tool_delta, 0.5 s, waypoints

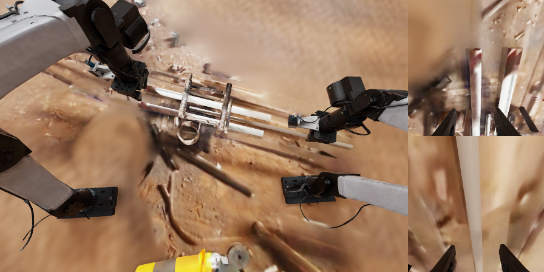R 434 516 142, 13 99 -3, 29 -1 96, 54. L -199 430 256, -1 100 -2, 24 2 97, 46. Camera 554, 3 97 24, 100 -3 0

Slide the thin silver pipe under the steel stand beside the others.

R419500516501496494501 L500500500500500500500
